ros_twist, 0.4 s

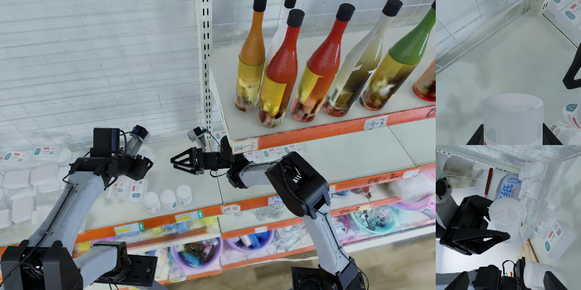R 302 175 140, -15 99 0, 28 4 -96, 72. L 295 276 147, 56 -26 -79, -40 -92 2, 48. Camera -112 27 885, 55 2 -83, 7 -100 2

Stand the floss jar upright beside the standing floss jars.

right_twist: {linear: {x: 0.001, y: 0.010, z: 0.000}, angular: {x: 0.01, y: -0.01, z: 0.00}}
right_gripper: {position: 0.072}
left_twist: {linear: {x: -0.007, y: -0.030, z: 0.011}, angular: {x: -0.05, y: -0.03, z: -0.06}}
left_gripper: {position: 0.005}
